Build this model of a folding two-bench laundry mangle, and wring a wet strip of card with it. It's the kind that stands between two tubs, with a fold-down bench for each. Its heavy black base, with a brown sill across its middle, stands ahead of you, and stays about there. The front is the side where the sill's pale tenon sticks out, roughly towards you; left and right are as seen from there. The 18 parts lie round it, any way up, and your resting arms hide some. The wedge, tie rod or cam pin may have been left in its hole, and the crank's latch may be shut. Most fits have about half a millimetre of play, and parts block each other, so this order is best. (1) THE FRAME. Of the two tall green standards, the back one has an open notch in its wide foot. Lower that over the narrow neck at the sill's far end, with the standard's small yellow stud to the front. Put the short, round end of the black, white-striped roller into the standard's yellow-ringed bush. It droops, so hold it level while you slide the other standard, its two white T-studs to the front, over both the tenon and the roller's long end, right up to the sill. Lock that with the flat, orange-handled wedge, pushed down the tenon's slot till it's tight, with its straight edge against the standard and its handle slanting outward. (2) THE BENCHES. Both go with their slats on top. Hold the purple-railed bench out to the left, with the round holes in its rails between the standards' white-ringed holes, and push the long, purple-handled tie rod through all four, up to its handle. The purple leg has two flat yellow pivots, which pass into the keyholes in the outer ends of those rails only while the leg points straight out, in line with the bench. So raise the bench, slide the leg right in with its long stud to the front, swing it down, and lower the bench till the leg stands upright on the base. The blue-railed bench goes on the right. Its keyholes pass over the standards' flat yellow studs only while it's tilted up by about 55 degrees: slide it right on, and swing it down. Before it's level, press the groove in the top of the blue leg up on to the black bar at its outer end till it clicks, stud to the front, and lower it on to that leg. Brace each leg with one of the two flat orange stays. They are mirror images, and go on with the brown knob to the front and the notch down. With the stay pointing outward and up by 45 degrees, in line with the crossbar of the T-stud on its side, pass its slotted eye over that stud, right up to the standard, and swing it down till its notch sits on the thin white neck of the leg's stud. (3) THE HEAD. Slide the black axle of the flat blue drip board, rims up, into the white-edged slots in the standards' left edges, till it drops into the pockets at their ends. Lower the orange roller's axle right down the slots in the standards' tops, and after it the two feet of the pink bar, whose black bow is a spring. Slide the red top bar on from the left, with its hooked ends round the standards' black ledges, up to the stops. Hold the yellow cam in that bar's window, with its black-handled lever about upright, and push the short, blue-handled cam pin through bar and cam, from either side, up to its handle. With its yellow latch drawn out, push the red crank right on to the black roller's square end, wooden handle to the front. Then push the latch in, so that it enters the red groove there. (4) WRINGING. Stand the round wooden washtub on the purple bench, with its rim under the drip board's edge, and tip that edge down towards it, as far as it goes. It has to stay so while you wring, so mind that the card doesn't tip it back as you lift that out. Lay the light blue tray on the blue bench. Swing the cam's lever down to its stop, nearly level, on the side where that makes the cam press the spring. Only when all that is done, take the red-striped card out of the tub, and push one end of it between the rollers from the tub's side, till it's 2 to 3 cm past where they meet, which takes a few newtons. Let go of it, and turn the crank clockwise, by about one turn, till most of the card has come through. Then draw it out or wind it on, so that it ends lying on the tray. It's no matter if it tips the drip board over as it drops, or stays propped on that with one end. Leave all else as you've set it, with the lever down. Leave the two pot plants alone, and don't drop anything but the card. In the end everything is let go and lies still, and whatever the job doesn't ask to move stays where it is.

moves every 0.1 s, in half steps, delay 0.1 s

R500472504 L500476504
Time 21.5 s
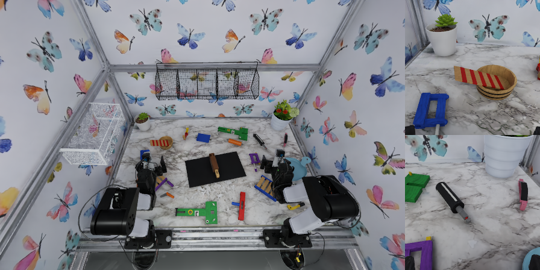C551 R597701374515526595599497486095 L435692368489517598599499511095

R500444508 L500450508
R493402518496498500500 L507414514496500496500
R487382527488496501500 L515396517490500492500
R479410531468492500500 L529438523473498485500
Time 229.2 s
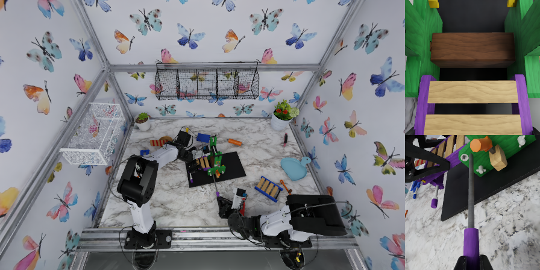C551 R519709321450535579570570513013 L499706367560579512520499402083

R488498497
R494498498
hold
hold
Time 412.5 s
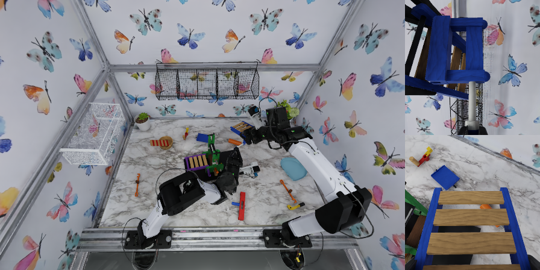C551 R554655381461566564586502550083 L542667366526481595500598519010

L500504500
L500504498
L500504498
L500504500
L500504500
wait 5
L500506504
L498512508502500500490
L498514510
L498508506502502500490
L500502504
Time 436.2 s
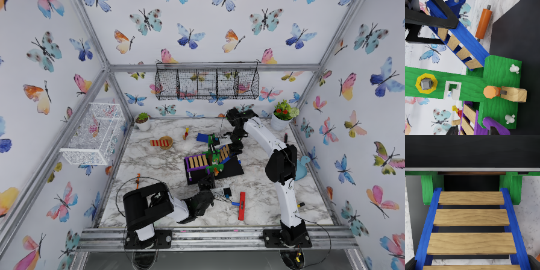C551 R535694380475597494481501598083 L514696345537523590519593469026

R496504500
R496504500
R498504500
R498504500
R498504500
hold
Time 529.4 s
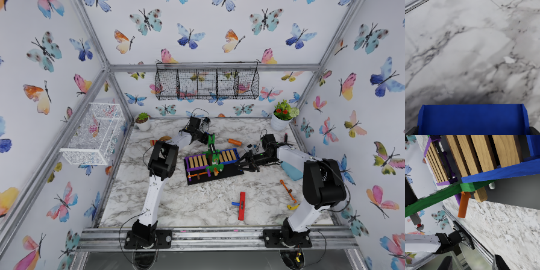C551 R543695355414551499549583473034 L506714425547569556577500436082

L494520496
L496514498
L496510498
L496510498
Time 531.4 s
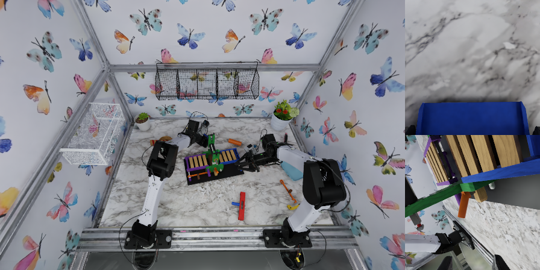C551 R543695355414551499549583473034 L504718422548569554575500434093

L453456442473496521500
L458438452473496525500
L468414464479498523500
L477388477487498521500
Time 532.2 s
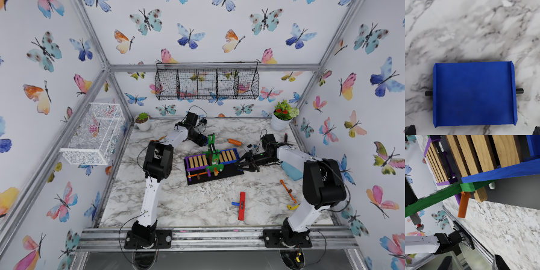C551 R543695355414551499549583473034 L496710413536585539576498436093

L502478502
L504482506
L506486506
L506488506
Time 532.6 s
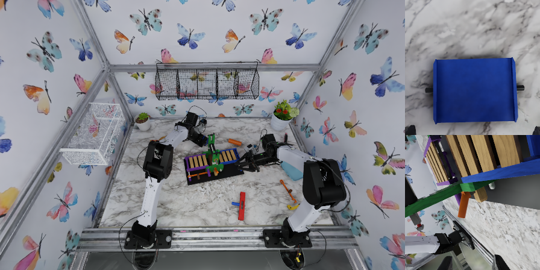C551 R543695355414551499549583473034 L496710413535585539577498436093

L506490504
L504490504
L504488502
L504488502
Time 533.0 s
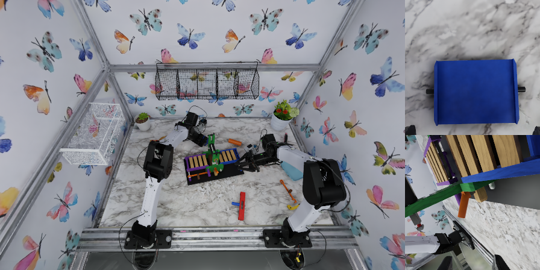C551 R543695355414551499549583473034 L496710413535585539577498436093

L504488502
L504490500
L502494498
hold
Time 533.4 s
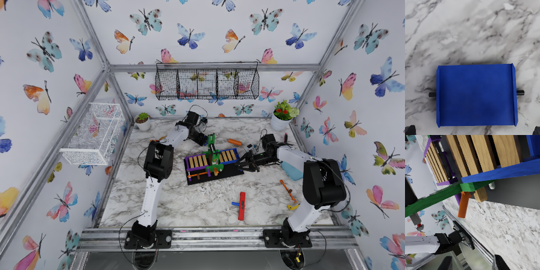C551 R543695355414551499549583473034 L497709414534585540577500436093

hold
hold
hold
hold
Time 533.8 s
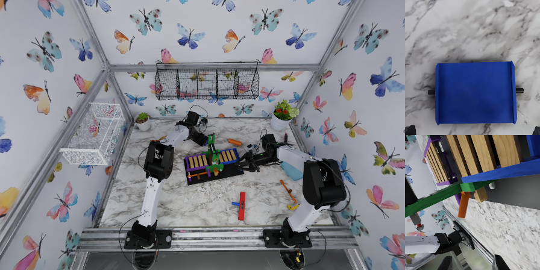C551 R543695355414551499549583473034 L496709413533586540577500436093

hold
L502514496
L503528488500498500500
L506542494
L510548502
L513536513
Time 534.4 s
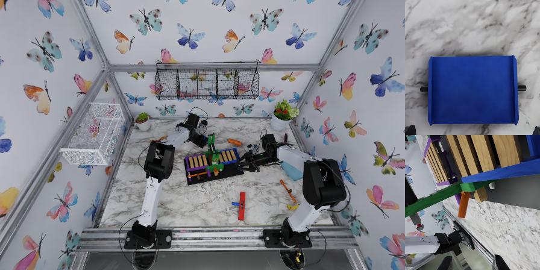C551 R543695355414551499549583473034 L497713412532586539578499437093

L511534515
L509518512
L507502512
L508494510506500498500
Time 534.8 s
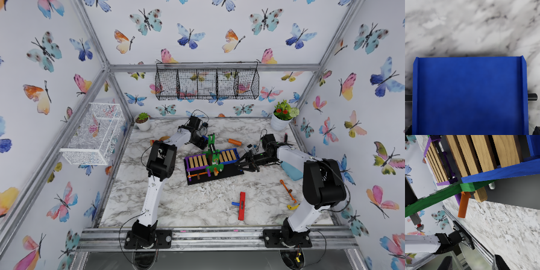C551 R543695355414551499549583473034 L497718413532587538578499437093

L506494508
L506496506
L506496506
L504496504
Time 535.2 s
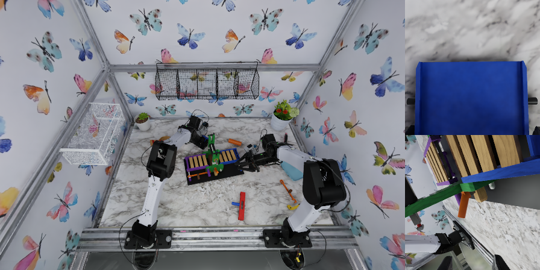C551 R543695355414551499549583473034 L498718414532586539578500437093

L504498502
hold
hold
hold
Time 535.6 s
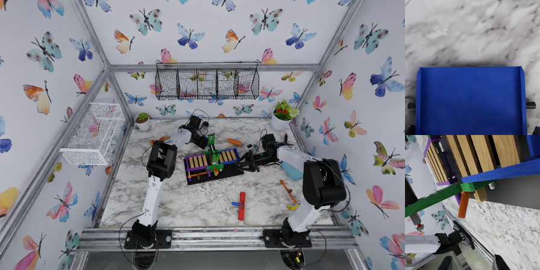C551 R543695355414551499549583473034 L498717414532586540578500437093

hold
L498502498498500500460
L498502498498500500460
L498502498498500500460
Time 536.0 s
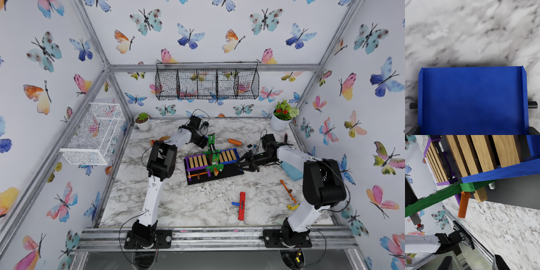C551 R543695355414551499549583473034 L498717414532586540578500437082

L498502498498500500460
L498502498498500500460
L496492498
L492484498
L494468498
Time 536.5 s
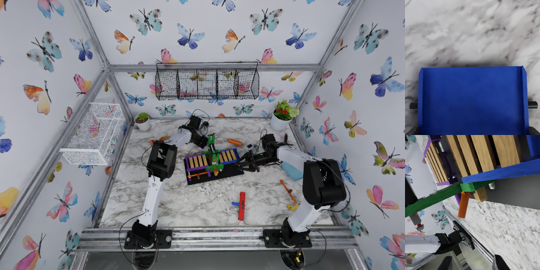C551 R543695355414551499549583473034 L498717414532586540578500437082

L498454500
L500438502502500498490
L500426502
L498442498
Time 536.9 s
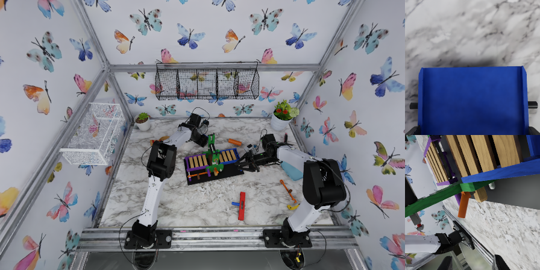C551 R543695355414551499549583473034 L498714414532586539578500437082

L498450498
L498458498
L500460500
L500458504506500496490
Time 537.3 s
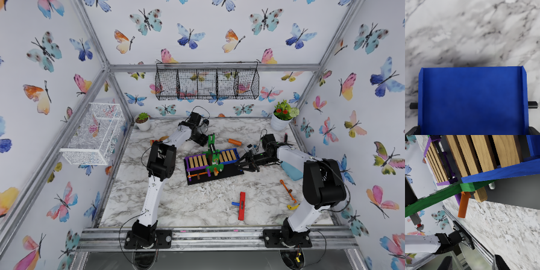C551 R543695355414551499549583473034 L498712414531587538578499437082

L500456504506500496490
L502456506508500496490
L502460506508500496490
L502472506506500496490
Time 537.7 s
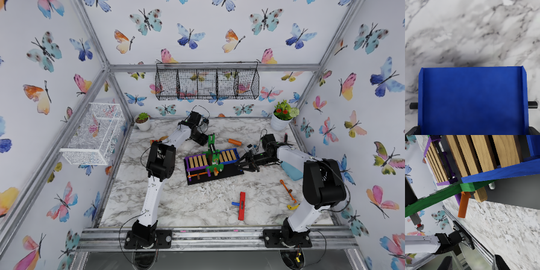C551 R543695355414551499549583473034 L498710414532587539578500437082

L502492504
L500506502
L500512500
L500512500
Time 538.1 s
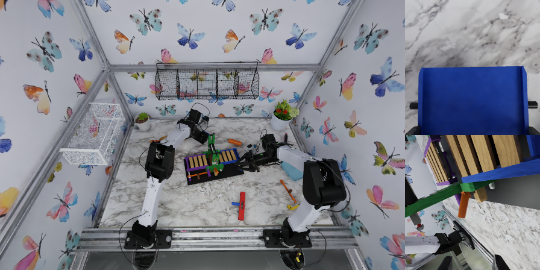C551 R543695355414551499549583473034 L499706414533585541578500437082

L498512502
L498512502
L498512500
L498512500
L500512498
L500512496
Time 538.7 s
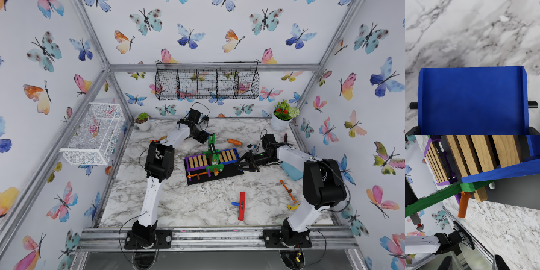C551 R543695355414551499549583473034 L498705415533585541578500437082

L500512496
L500512496
L498512496
L498512496
L500512496
L500510498
L500508498
L500508498
L491484484494500502490
L482458467492500504490
L470418451494496504490
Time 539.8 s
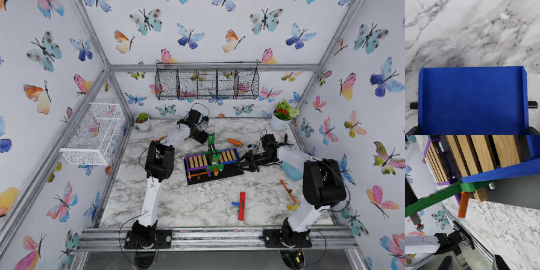C551 R543695355414551499549583473034 L498706414533586540578499437082

L463372440500492500490
L453338428506488498490
L464358448510490498490
L457374440508488498490
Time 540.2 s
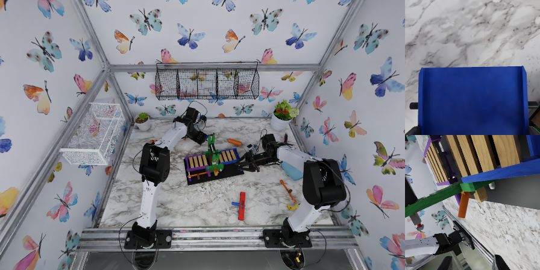C551 R543695355414551499549583473034 L494695405531587538579498439082

L453416434502486502490
L444436419498484504490
L444430421500484504490
L457432444504488502490
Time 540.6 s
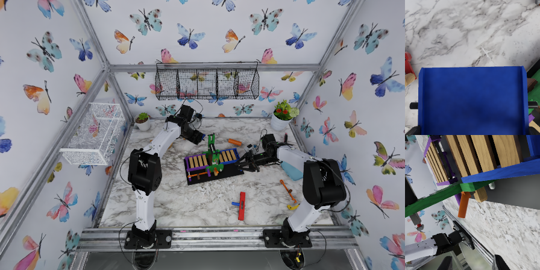C551 R543695355414551499549583473034 L488685396530587539583497444082

L457436444506486502490
L455446436504486504490
L448450419502484504490
L457448440506488504490
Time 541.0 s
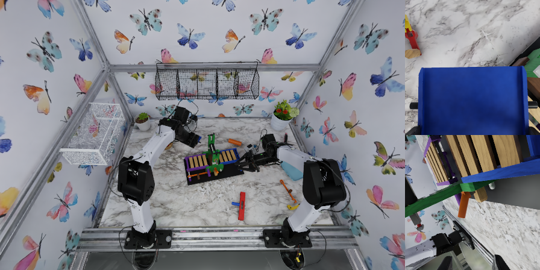C551 R543695355414551499549583473034 L483679386528588539585496448082

L455450438506486502490
L453458434506486502490
L446466417502484504490
L457464436504488504490
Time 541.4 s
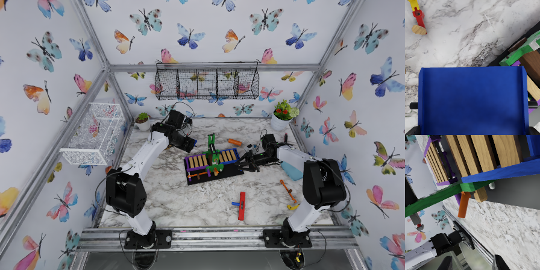C551 R543695355414551499549583473034 L478675376525588541588497452082

L457466436506488504490
L455476430504486504490
L446486415502484504490
L455478436504486504490
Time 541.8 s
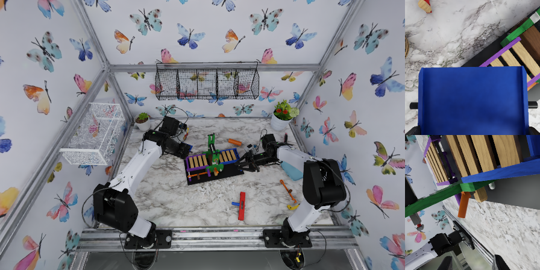C551 R543695355414551499549583473034 L473674366523588541590497457082

L457482436504488504490
L457492430502490504490
L452504414500490506490
L459496430502490506490
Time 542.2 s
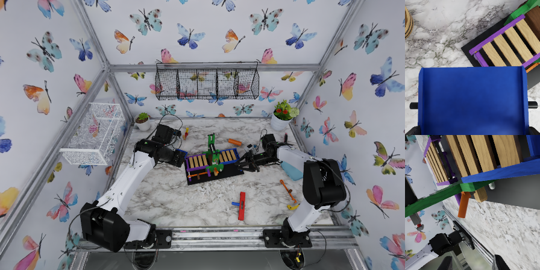C551 R543695355414551499549583473034 L467674355521588542592497461082

L473500433502504508490
L483512427500518510490
L487518429497522512490
L503510446497534512490
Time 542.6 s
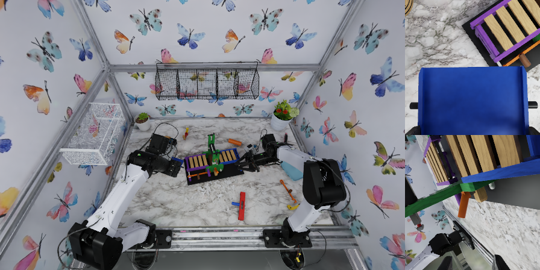C551 R543695355414551499549583473034 L464676345519589541592498460082

L520500467499544514490
L531502475497552514490
L537504478495556512490
L537498480496558510490
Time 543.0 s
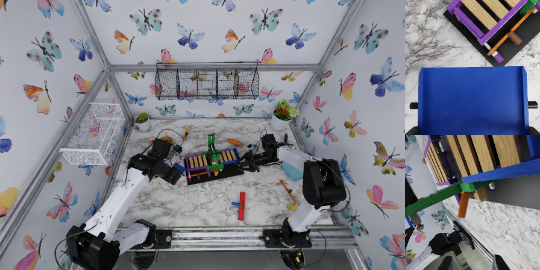C551 R543695355414551499549583473034 L467679340521591534582502443082

L539490482498560508490
L539484484500558506490
L535486484500552506490
L529486483500546504490
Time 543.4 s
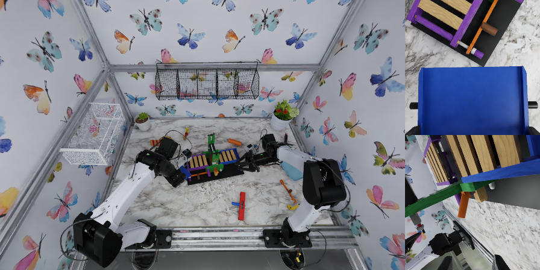C551 R543695355414551499549583473034 L473681339525594524564503424082

L519484485502532502490
L517482487502528500490
L517482487502526500490
L521484485500528500490
